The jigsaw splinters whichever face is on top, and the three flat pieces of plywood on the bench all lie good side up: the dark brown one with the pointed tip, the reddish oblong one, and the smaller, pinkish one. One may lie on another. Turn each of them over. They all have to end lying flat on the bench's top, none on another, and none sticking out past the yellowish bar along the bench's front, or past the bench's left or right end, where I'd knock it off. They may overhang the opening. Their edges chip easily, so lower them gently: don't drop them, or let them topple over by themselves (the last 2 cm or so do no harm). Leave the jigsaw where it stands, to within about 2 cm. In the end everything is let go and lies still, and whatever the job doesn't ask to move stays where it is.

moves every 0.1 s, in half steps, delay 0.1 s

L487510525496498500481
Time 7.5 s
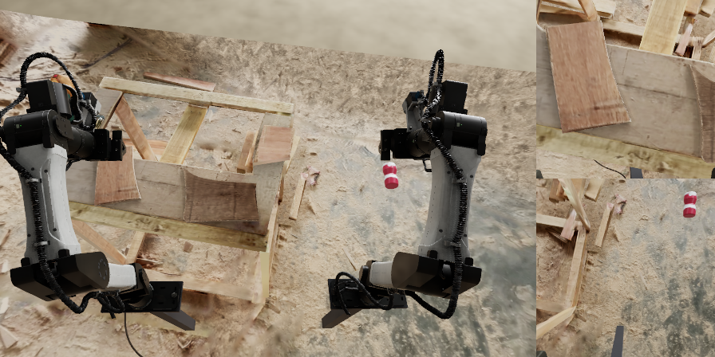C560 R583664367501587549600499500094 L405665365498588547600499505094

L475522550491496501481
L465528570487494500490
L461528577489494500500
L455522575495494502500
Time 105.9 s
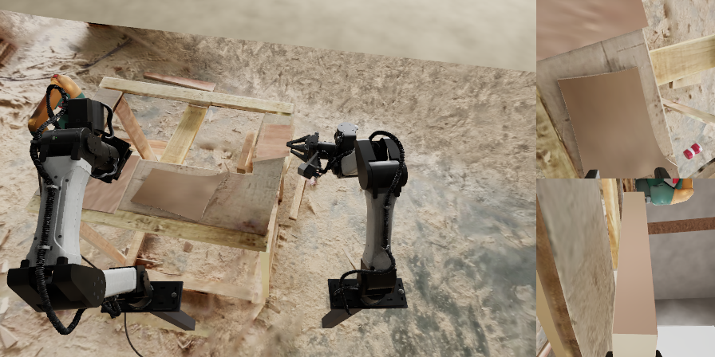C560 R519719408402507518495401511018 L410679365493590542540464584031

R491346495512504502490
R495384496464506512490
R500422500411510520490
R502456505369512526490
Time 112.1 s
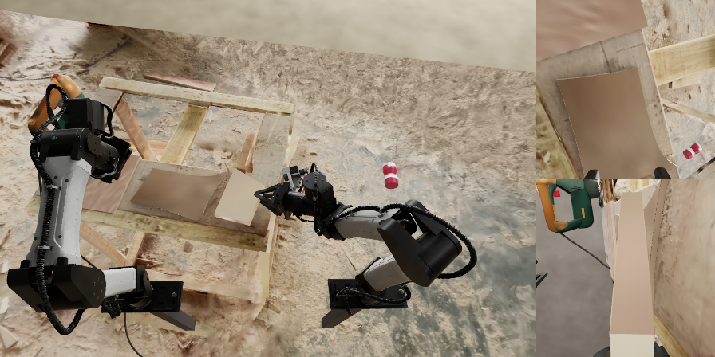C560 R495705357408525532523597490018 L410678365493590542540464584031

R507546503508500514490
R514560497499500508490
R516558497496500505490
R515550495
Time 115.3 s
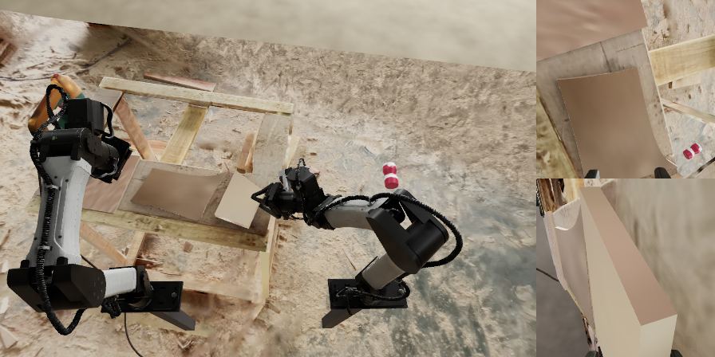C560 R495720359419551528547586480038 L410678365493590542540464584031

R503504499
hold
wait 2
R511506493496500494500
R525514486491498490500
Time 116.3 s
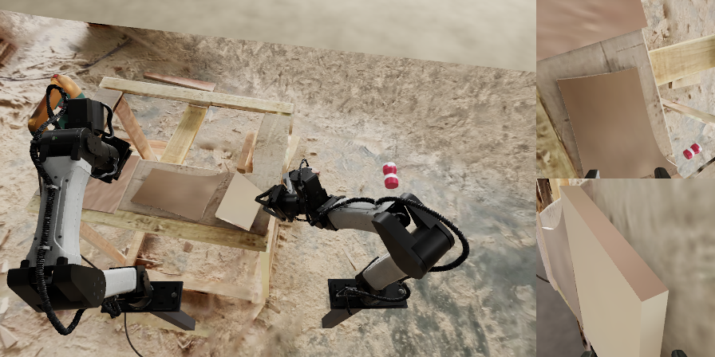C560 R498721357422556527551583477042 L410678365493590542540464584031

R534504483491500484500
R527494484490500481500
R519468490489500477500
R511442498490500475500
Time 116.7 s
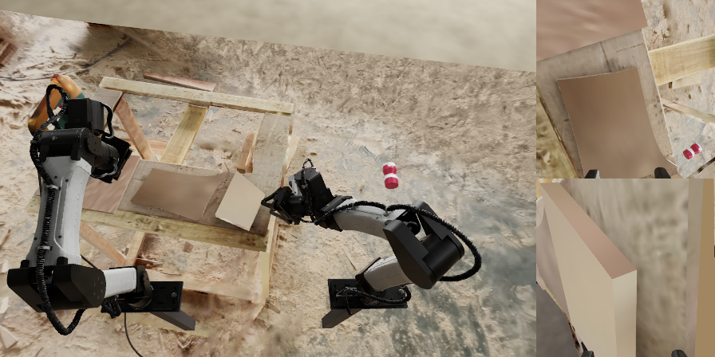C560 R503721355426562525556578474042 L410678365493590542540464584031

R526424512490508475500
R546426515489516472500
R564430511486522474500
R573428510486526475500
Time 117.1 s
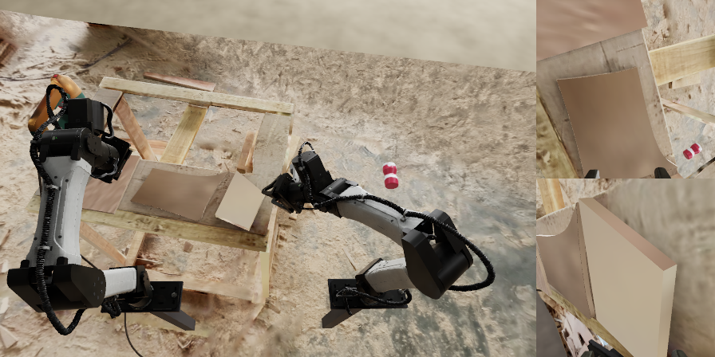C560 R504709358432568527562573470042 L410678365493590542540464584031

R583426501486528475500
R589424490484528475500
R589420480484528479500
R584418474485526484500
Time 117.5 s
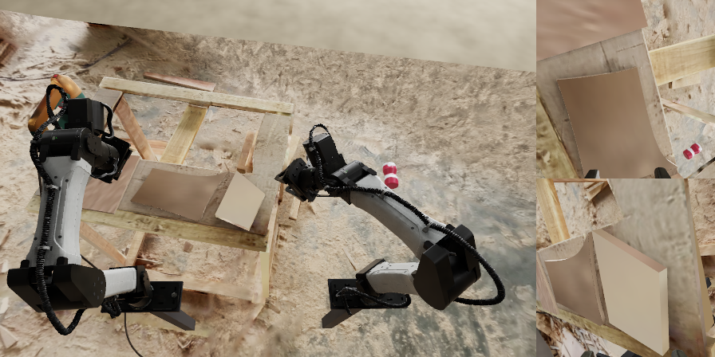C560 R514695361442575533564566461042 L410678365493590542540464584031

R561446474485520488500
R541474477486514491500
R525498479488508493500
R518500485491506495500
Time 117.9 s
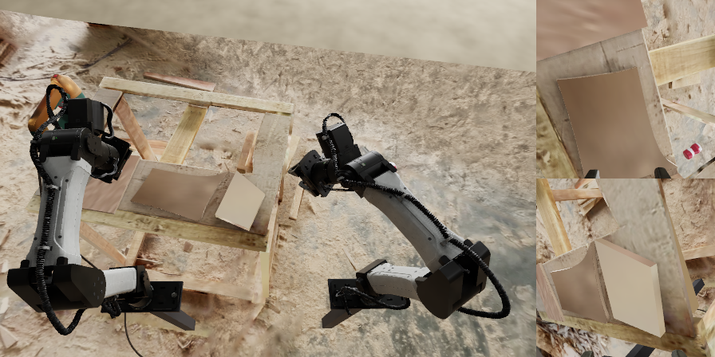C560 R521687359448578535563562454042 L410678365493590542540464584031

R514494492494506498500
R511492493496506499500
R508488496498506499500
R504488500
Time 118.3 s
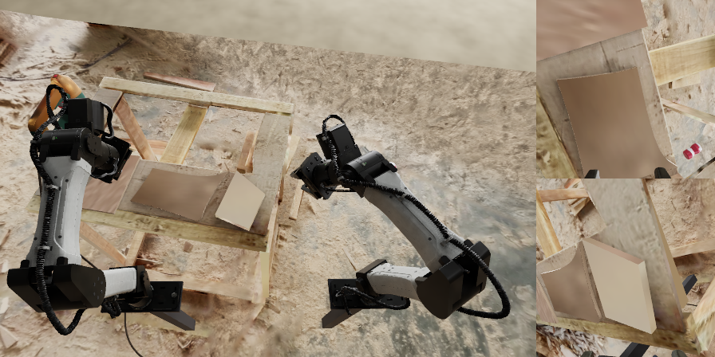C560 R523688358450580533564559451042 L410678365493590542540464584031

R502490501
R500494500
hold
hold
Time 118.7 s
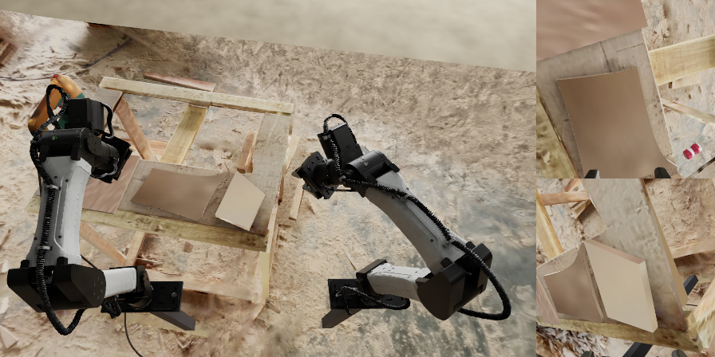C560 R523687358451580533563559450042 L410678365493590542540464584031

hold
hold
hold
hold
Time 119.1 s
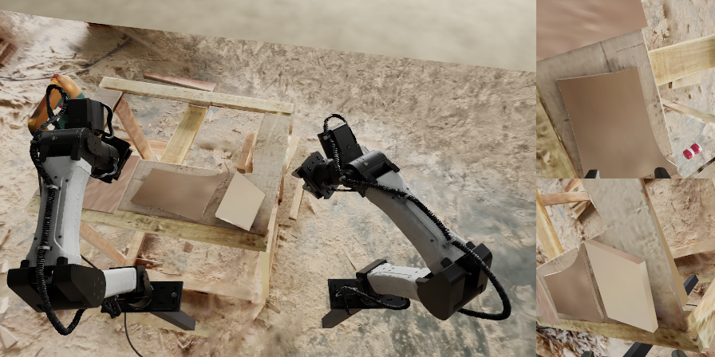C560 R523687358451580534563559450042 L410678365493590542540464584031

hold
hold
hold
hold
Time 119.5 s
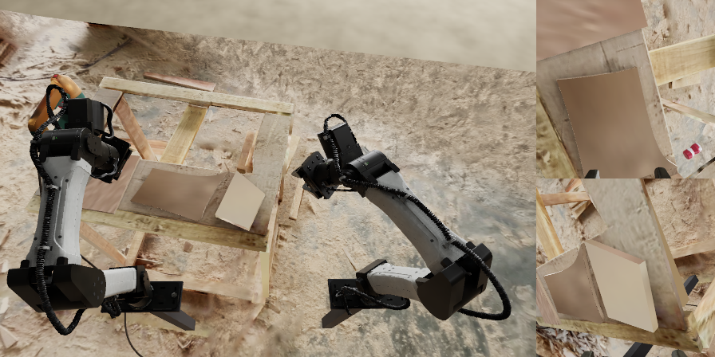C560 R523687358451580534563559450042 L410678365493590542540464584031

hold
hold
hold
